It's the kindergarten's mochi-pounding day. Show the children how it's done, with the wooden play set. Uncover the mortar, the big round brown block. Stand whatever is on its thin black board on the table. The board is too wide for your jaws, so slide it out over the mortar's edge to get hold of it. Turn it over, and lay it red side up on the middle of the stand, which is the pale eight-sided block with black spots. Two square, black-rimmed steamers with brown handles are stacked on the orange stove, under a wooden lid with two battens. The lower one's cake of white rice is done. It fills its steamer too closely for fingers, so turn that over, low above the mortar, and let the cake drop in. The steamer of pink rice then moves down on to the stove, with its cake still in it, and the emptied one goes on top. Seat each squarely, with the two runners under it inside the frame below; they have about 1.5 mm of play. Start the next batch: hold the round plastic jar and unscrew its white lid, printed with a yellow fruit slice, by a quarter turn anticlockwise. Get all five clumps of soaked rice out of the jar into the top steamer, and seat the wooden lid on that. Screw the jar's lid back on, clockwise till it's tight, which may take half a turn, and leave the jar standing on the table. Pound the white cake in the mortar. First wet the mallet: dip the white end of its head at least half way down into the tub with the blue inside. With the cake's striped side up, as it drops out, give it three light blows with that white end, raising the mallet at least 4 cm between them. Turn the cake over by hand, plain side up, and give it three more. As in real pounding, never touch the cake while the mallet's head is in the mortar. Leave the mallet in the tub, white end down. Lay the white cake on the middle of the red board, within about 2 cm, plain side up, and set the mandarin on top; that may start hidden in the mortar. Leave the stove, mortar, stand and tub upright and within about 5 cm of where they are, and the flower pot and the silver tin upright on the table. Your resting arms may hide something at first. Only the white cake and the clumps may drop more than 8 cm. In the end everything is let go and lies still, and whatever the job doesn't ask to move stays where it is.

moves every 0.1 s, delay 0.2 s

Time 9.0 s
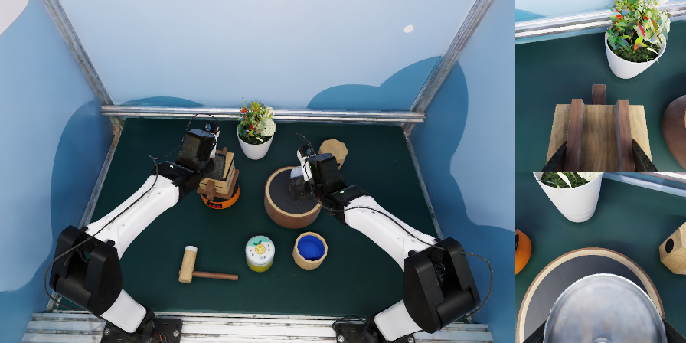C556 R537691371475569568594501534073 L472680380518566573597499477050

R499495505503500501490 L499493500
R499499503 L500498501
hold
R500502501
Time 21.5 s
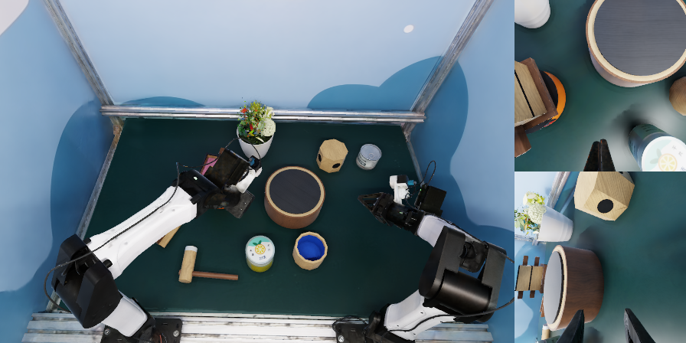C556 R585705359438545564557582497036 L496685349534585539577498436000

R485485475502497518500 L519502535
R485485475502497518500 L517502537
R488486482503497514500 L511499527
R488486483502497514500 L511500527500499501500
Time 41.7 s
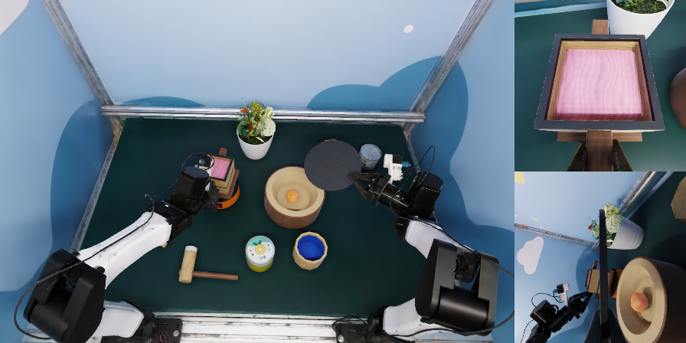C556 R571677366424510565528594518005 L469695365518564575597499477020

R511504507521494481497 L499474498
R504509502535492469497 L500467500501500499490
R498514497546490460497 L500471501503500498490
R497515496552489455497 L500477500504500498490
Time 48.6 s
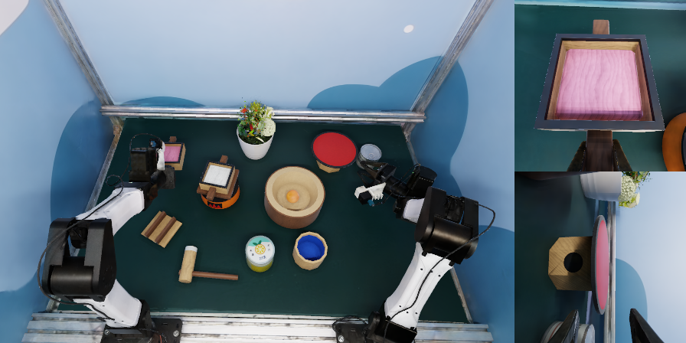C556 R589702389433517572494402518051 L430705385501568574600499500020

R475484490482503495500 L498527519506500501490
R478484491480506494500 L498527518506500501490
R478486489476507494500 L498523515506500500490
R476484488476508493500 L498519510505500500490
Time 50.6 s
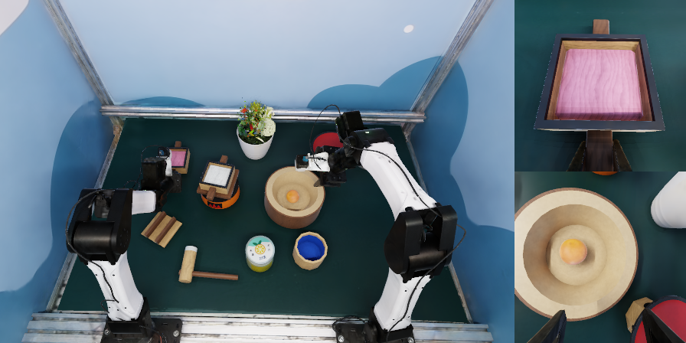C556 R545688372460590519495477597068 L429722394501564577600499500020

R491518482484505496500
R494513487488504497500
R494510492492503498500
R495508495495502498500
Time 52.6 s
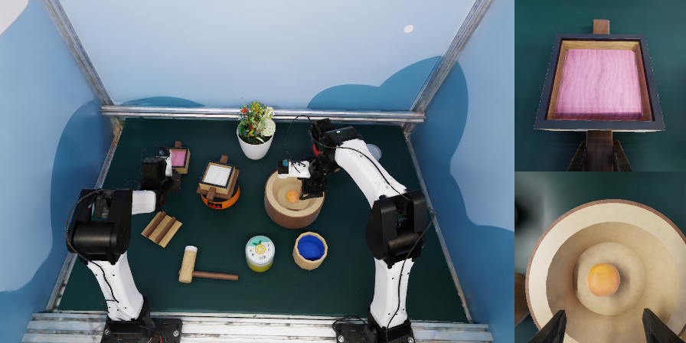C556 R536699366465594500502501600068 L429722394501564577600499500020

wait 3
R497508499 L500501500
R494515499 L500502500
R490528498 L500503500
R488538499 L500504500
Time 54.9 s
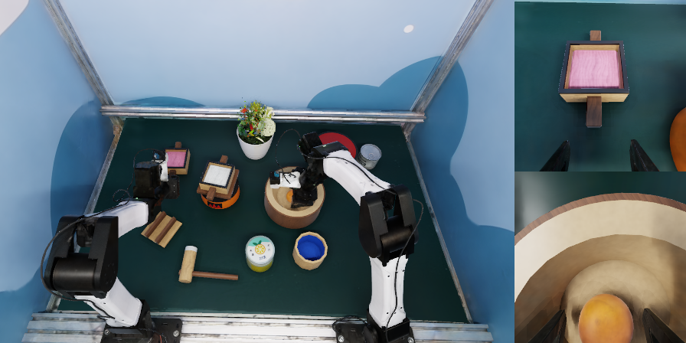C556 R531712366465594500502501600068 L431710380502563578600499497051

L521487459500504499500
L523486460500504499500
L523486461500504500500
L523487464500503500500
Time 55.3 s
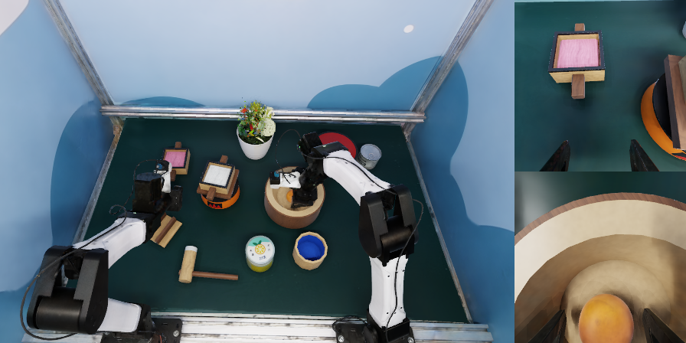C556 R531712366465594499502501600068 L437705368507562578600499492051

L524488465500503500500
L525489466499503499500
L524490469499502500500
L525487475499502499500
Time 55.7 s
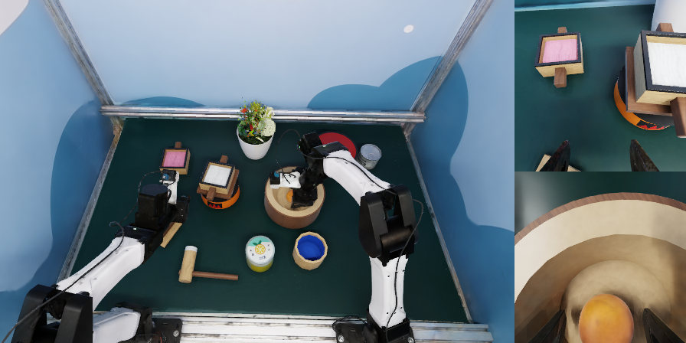C556 R531712366465594499502501600068 L446700358512559580599500485051

L525486480500501499500
L523485484500501499500
L515485490
L513486499502498499500
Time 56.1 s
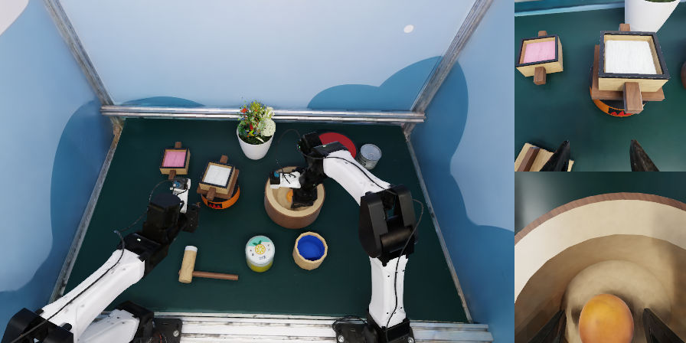C556 R531712366465594499502501600068 L456696350518558579598499478051

L514487505503498499500
L515489508503499499500
L516490509503500499500
L511486509504499498500
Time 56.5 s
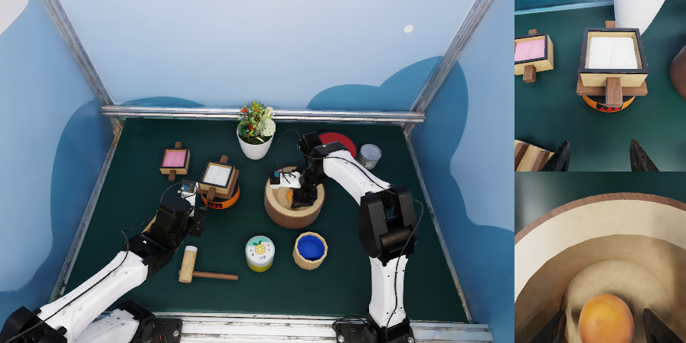C556 R531712366465594499502501600068 L461696348519559578597500477051

L508485510505499497500
L506486511505498497500
L506489512505499497500
L506491513504499498500
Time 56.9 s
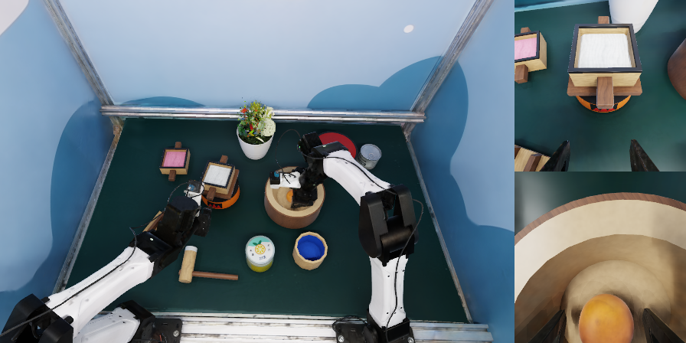C556 R531712366465594499502501600068 L463697349519560578597501476051

L507490513504499498500
L507489511504499498500
L506486509505499497500
L505483508505499497500
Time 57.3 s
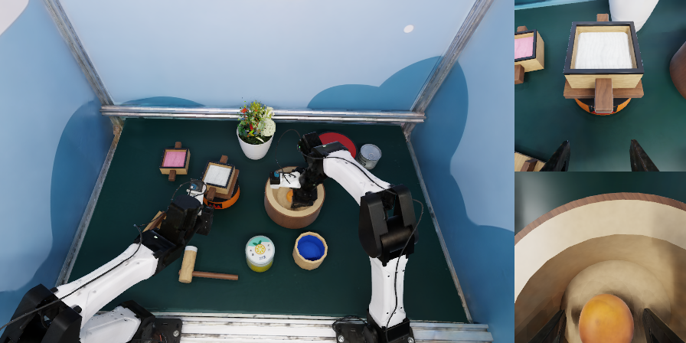C556 R531712366465594499502501600068 L464700351518560577597501476051

L504483508505499497500
L504485507504499498500
L504485506504499498500
L503487505503499498500
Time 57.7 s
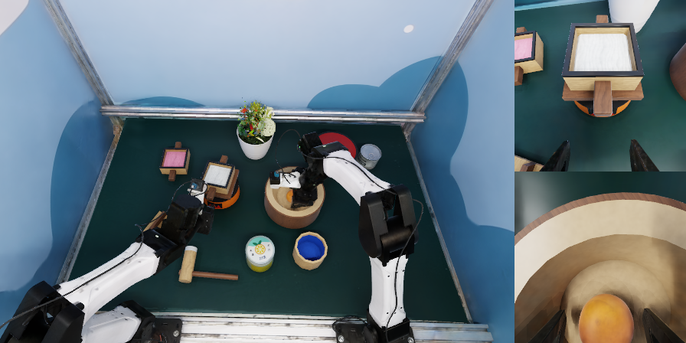C556 R531712366465594499502501600068 L465699351519560578597501476051

L502492503
L501496501
hold
hold
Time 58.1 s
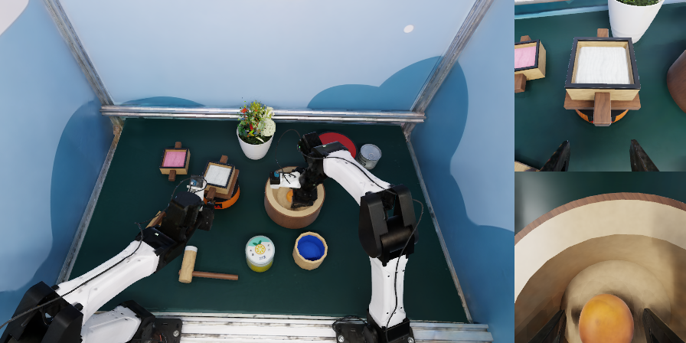C556 R531712366465594499502501600068 L465696353519557580597500478051

hold
hold
R500499500500500500461 L500504507
R500499500500500500461 L499509514
R500499500500500500480 L502517524
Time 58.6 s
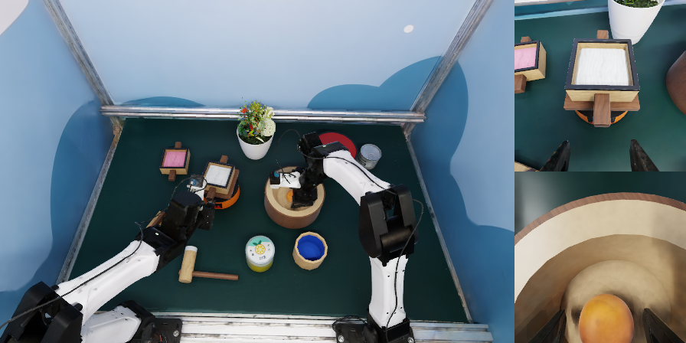C556 R531712366465594499502501600059 L465696353519557580597499478051

R499499500500500500494 L506523530
R499499500500500500494 L510520529501503499500
R500499501500500500494 L513513525503504498500
R499487502501500500504 L510503517504504498500
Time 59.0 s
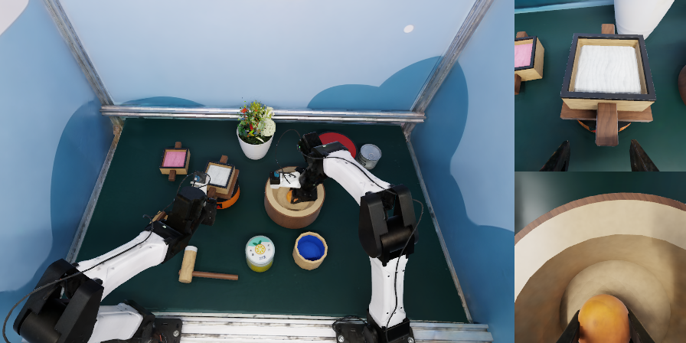C556 R531712366465594500502501600036 L466702359516559579598500480051

R499478502 L507498510503504498500
R498473504502500501500 L504497505502503499500
R498470504503500501500 L502500503
R499473501 L501502502
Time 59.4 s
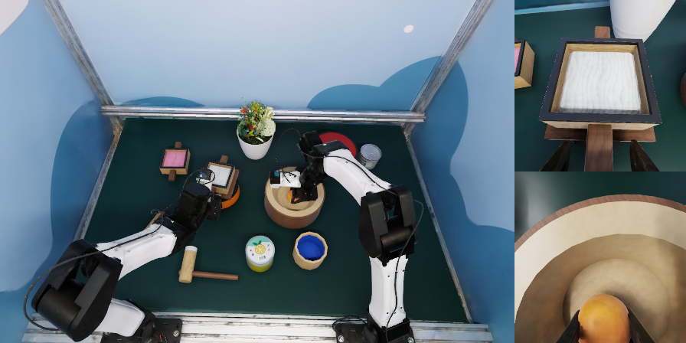C556 R531710366466594499502502600036 L468704364518557580598499478051

R500473500 L501503501
R500473500 L500503501
R499473501 L500503500
R500474501 L500503500
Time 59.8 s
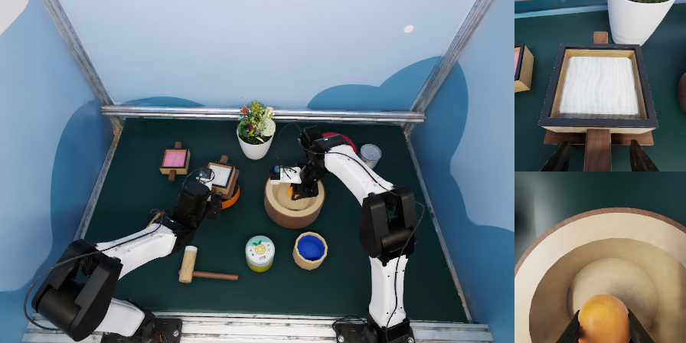C556 R531706366466594498502502600036 L469704365519556580597499477051

R499477502503500501500 L500502499
R500477501
R500477501502500501500
R500479501
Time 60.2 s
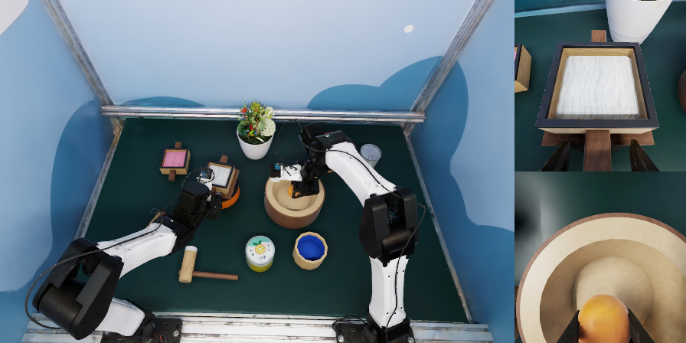C556 R531703366466594498502503600036 L469704365520557580597499476051

R499481502
R499486501
R499487501
R499487503503500501500
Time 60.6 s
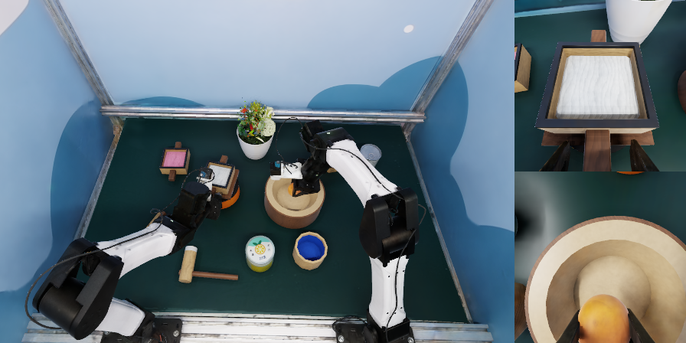C556 R532701366466594498502503600036 L469704365520557580597499476051

R499487503503500501500
R499488503503500501500
R499491502
R500494501
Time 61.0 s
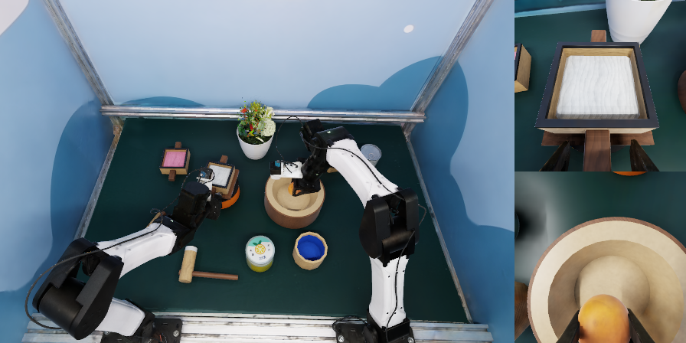C556 R531699366466594498502503600036 L469704365520557580597499476051

R500498501
hold
hold
hold
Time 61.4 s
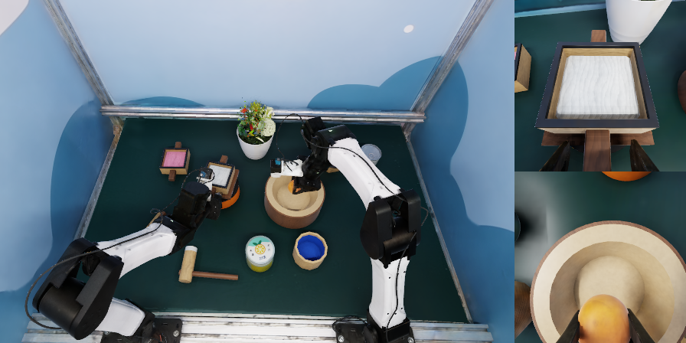C556 R531697366465594500502501600036 L469704365520557580597499476051

R514499497500505500500 L500501500500500500460
R528497494499509500500 L500501500500500500460
R538493487498513500500 L500501500500500500467
R542490486498515500500 L500501499500500500481
R540490483497514500500 L500501499500500500481
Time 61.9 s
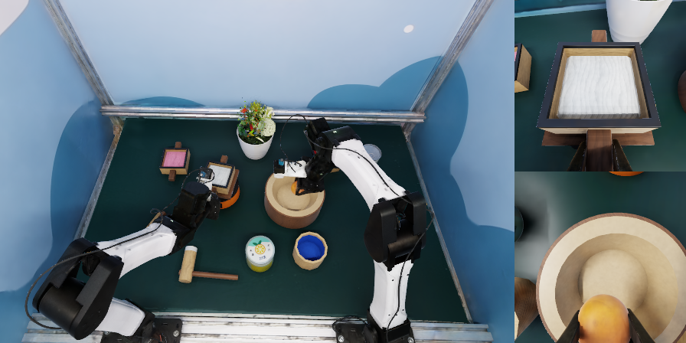C556 R536696365465594501506501600036 L469704365520557580597499476020

R526496486497510499500 L500501500500500500481
R528500489497511500500
R533503492498513500500
R531504493498513500500
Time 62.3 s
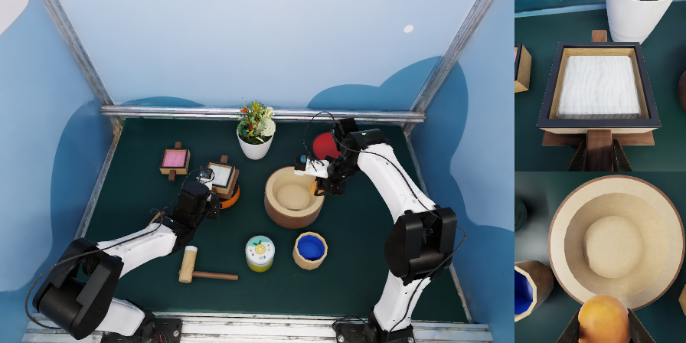C556 R548689361465594507520500598036 L469704365520557580597499476020

R536507499499515500500 L499491498
R536513501500515500500 L499482497499500500490
R528517501499512500500 L499481497
R527526505498512500500 L500474498
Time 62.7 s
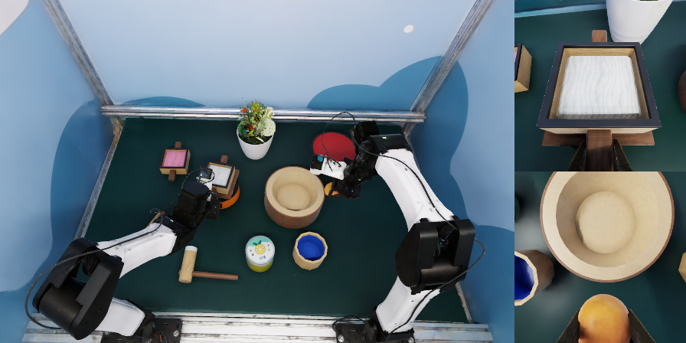C556 R558688359466593511533501594036 L469704365520557580597499476020

R525531510499512501500 L501469501
R524536511498511501500 L503465504
R526540514498512501500 L504467507504501498490
R525543517499512501500 L504470507506501497490
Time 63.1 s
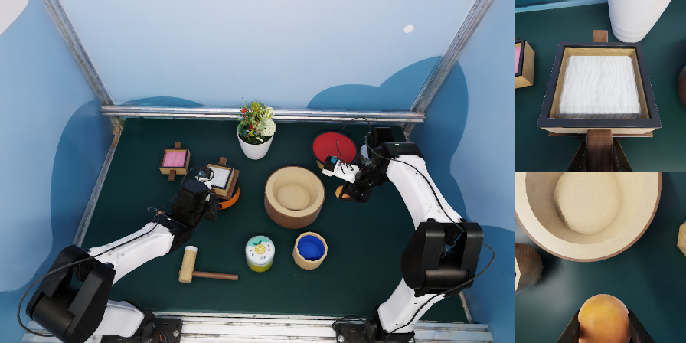C556 R568693359468594515545502589036 L468702363519561577597500476020

R524551518498512501500 L504474507506501497490
R523555517497512501500 L504474507506500497490
R521551518498511500500 L504474508506500497490
R519545516499509500500 L504473508507500497490
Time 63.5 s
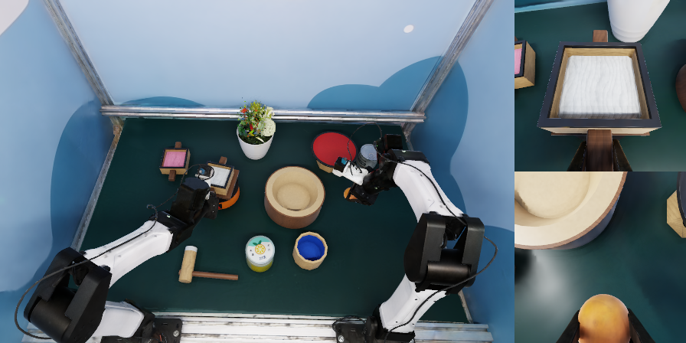C556 R576702363469593519556501583036 L468701362519562576597500476020

R512534511499506500500 L504474508507500497490
R509533507498505500500 L503481507505500498490
R506533505498504501500 L502490504503500499490
R505536502497504501500 L500498502
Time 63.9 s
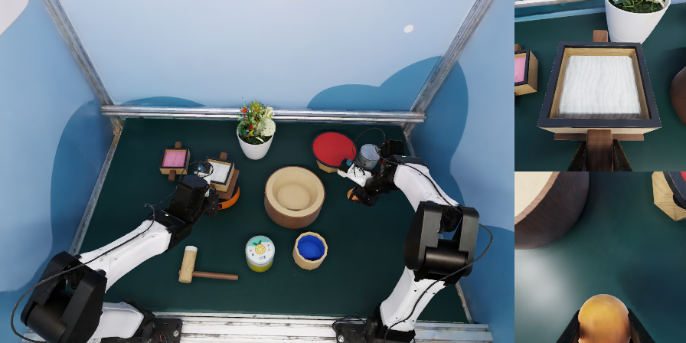C556 R581710367471593523562500578036 L469696364520559579597499476020

R505536500496503501500
R504533500496503501500
R503528500497502501500
R502528499497502501500
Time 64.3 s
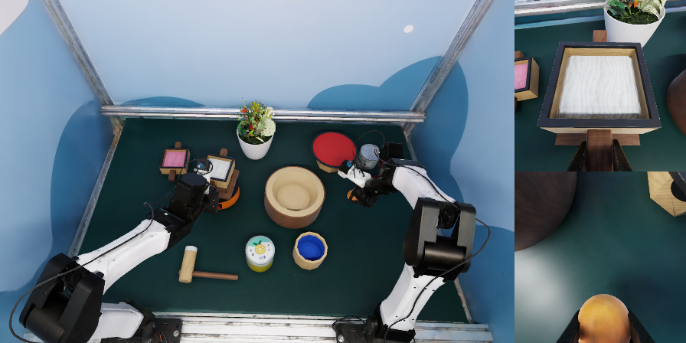C556 R582714369472593524564499577036 L469694364520557579597499476020

R501529497496502501500
R500531497496501501500
R500530496496501501500
R500527496496501501500
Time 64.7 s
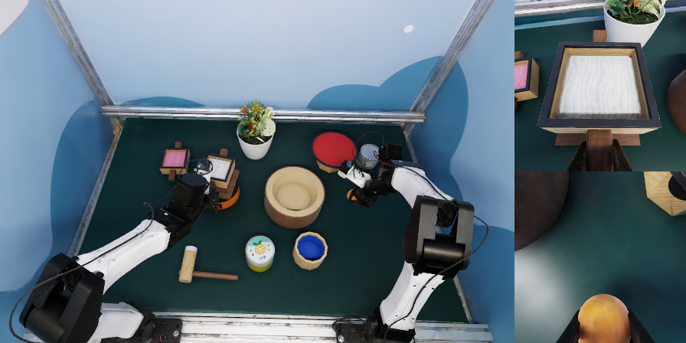C556 R583717370472593525565498576036 L469694364520557580597499476020

R500523495496501501500 L500502500
R500522495496501501500 L499502500
R500522495496501501500 L499503500
R499522494495501501500 L499503499
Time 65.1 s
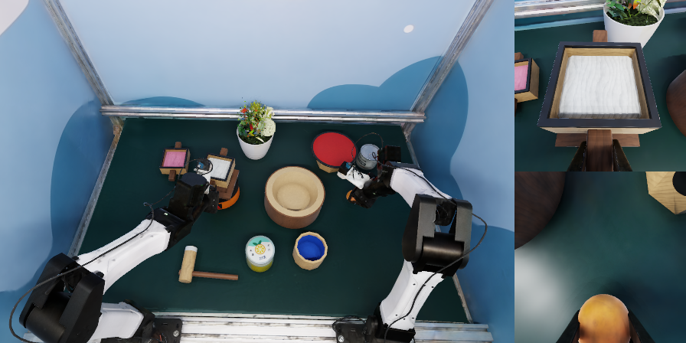C556 R583718371472593526565498576036 L469694365521557580597499476020

R499519494495501501500 L500503499
R500511497 L500503499
R500503500 L500503499
L500503499
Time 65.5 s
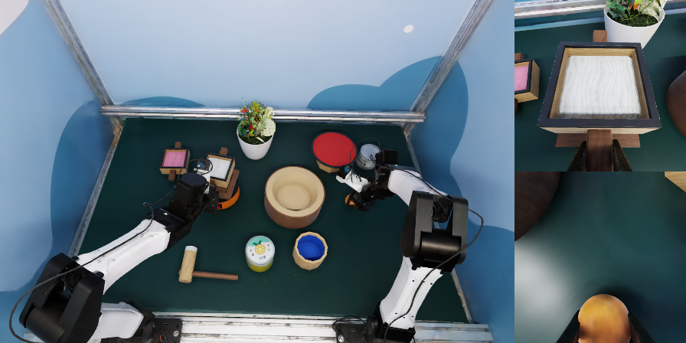C556 R583723369472593522565502576036 L469694365520556580597499476020

L500503499
L500503499
L500503499
L500503499
L500503499
L500502499
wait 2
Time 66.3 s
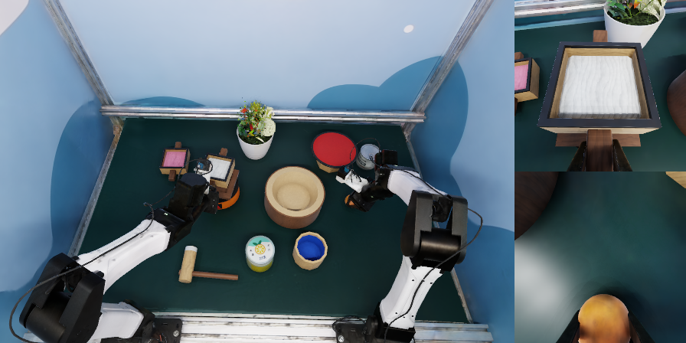C556 R583724369472593522565502576036 L469694365520557580597499476020

hold
R500500499500500500533 L500506495499504501490
R500500499500500500533 L501511490497509501490
R500499499500500500520 L506509487497517501490
L511500487499523500490
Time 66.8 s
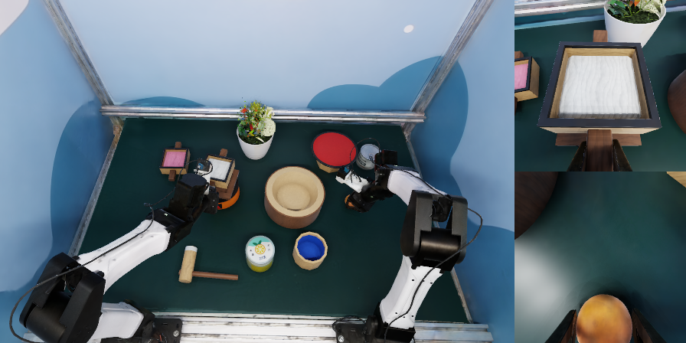C556 R583724369472593522565502576058 L469695364521558579597500475020

L517485491502527498490
L522475492505530497490
R501484500501499501500 L522478490504530496490
R501469500502499502500 L522482488502530497490
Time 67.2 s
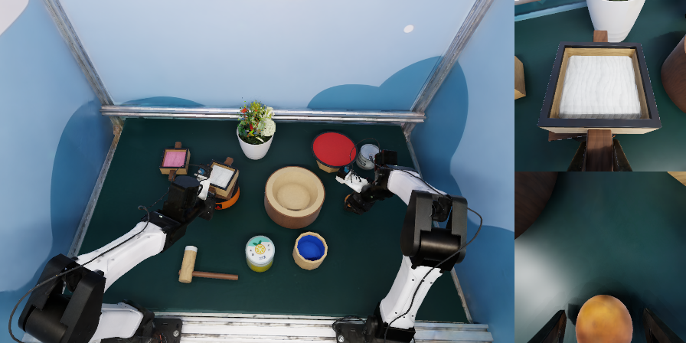C556 R583724369472593522565502576068 L469699361532560573592500460020

R501465501503499502500 L520485489501525497490
R501451502505500502500 L520483489501525497490
R501442499507500502500 L520482489502526497490
R500446498506500502500 L518482491502523497490
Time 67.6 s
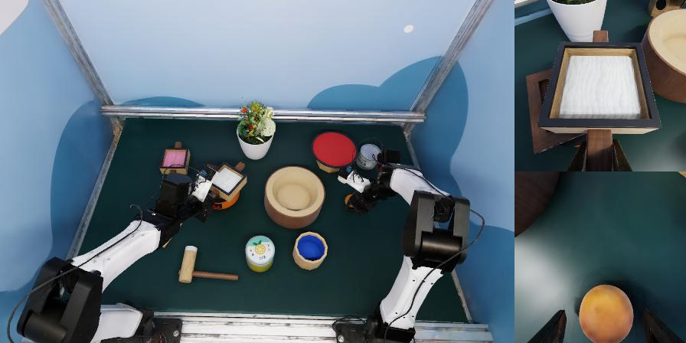C556 R584721368471594520566505575068 L472698358548560564580500440020

R496453494506504505500 L518484489501525497490
R492461491506507508500 L520487486499528497490
R482466488506511512500 L520488484499531497490
R475468487507514515500 L521488481499533496490
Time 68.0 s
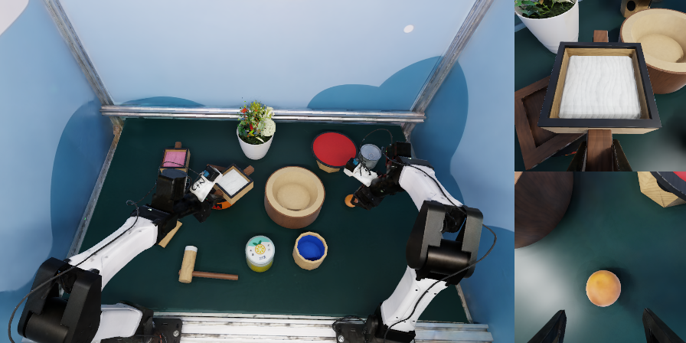C556 R585710367470592525568502573068 L475695357559559555568501427020

R472469491508516518500 L521488478498534496490
R473468496510517519500 L521488476498534496490
R473467498510517520468 L520487474497534495490
R473466499510516521468 L519488472497534495490
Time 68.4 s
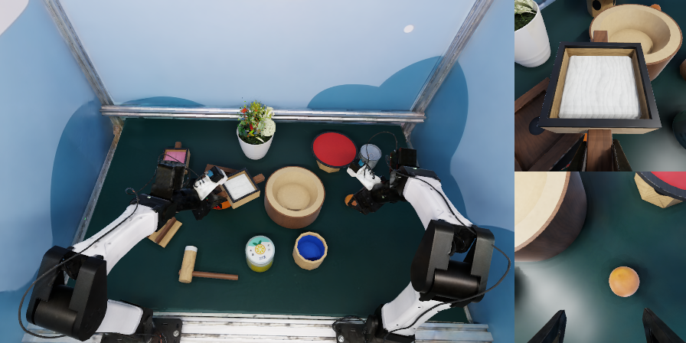C556 R580704361464588532578509562068 L478694355570560539547502412020

R473465500510515522483 L520487469496534494490
R473465500509514523500 L521487467495535494490
R473465499508512523500 L519486466494534493490
R474465499508511523500 L518485465493534493490
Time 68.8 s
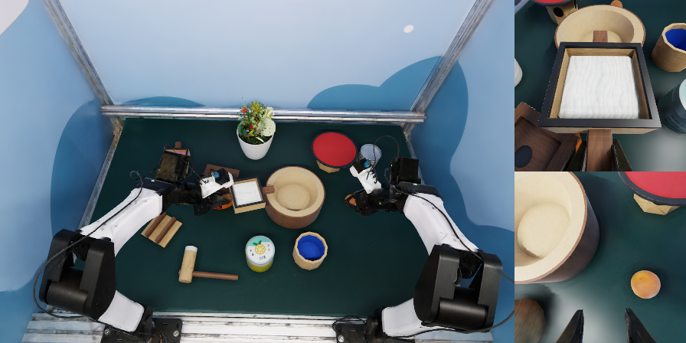C556 R574699357456579544585521548037 L482693353577561520521505402020

R474464498508510524500 L514485465492529493490
R474464497507509524500 L512484465491526492490
R473463497506507524500 L510484467490518491490
R473463497506505524500 L508484470489512491490
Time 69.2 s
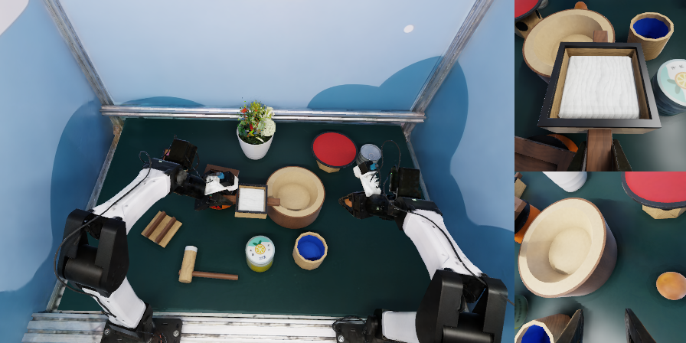C556 R568694354448568552585537536037 L485693351577563500494507400020

R473465496506504525500 L508485473488507491490
R474467494505503525500 L508484477488505490490
R473469493504501526500 L509483480489504490490
R472469493504500526500 L509483481489503490490
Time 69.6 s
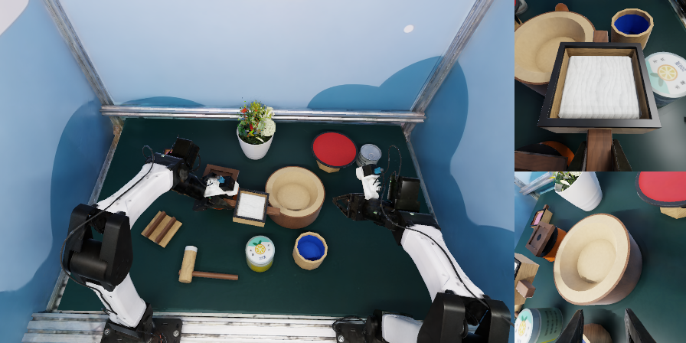C556 R561689351439556557578556529037 L485693348576564492484507401020

R471475493502498527500 L508484482489503491490
R471479492501496527500 L507487484490502492490
R471480492500495527500 L506491486491502494490
R471479491501493526500 L504495489493501495490
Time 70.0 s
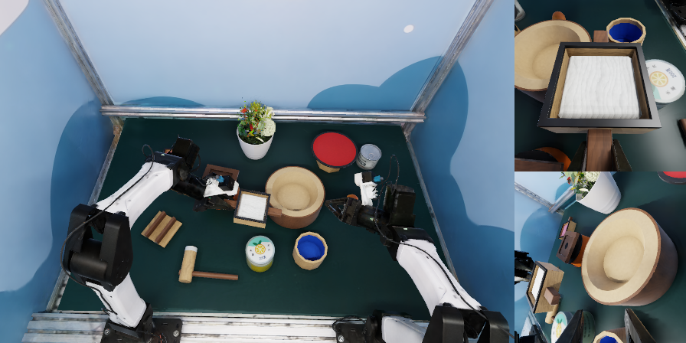C556 R554688347429542557563575523037 L486691346578561489482505402020

R471479491500491525500 L502497493495500497490
R471480491499489525500 L501498497498500498490
R472481489498487523500
R472480488498486522500
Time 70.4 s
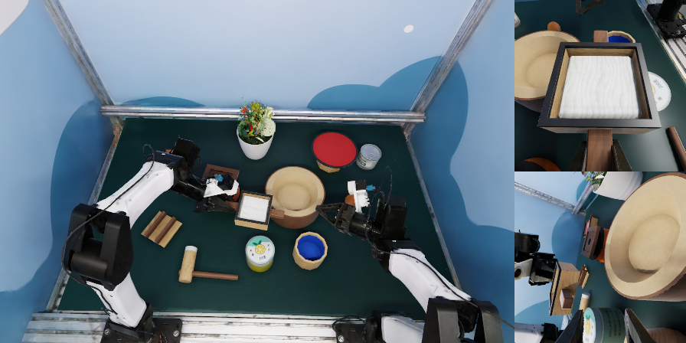C556 R546689344419528551541590517037 L487689343581557485481500402020

R473480487498485520500
R475480488499485518500
R482479491502488513500
R485479493503489511500
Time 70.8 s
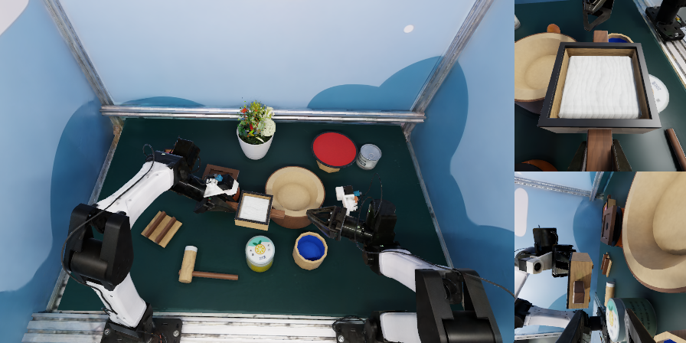C556 R539691340409515540519598507037 L487688343581556484481500402020

R486479494504490509500
R486484493503490508500
R487484494503491507500
R489485495503491506500 L499502499
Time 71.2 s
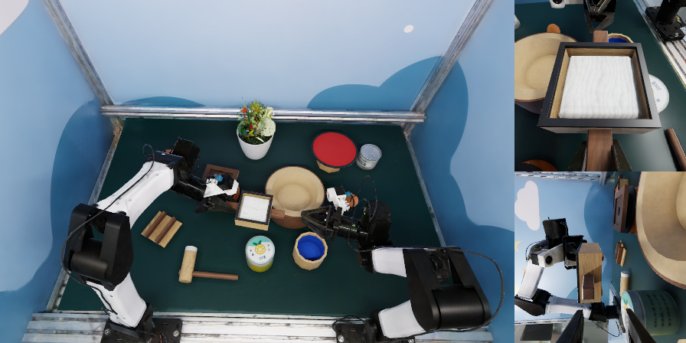C556 R534690339405507530508600502037 L487688343581556484481500402020

R489487495503492506500 L499501499
R489488495502492505500 L499502499
R491487497504494504500 L499502499
R494485499507496503500
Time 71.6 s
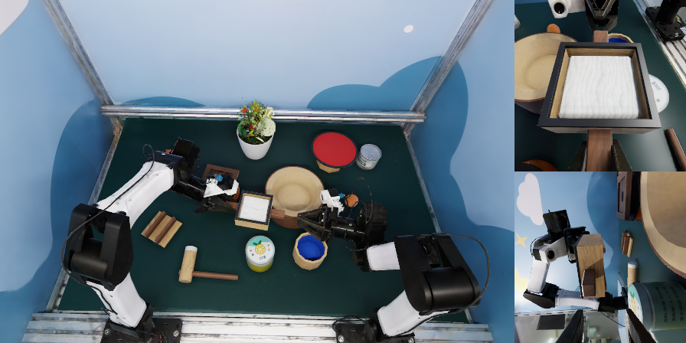C556 R532691337403503523502600495037 L487688343581556484481500402020

R496486501508497502500
R496487502508498502500
R497488502508499501500
R497488503508499501500
